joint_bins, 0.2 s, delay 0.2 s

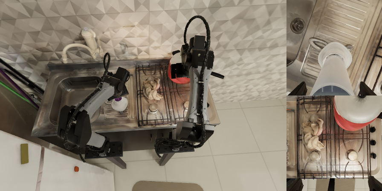R joints -12 77 97 -84 -7 -11, 274 -237 345, 45 2 -89, 1 -100 -2, 93. L joints -26 81 60 -53 -18 -44, 288 115 169, 37 16 -91, 34 -94 -3, 76. Camera -186 -29 945, 50 -1 -86, -6 -100 -2

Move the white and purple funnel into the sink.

128 128 128 128 128 128 255 128 128 128 128 128 127 172
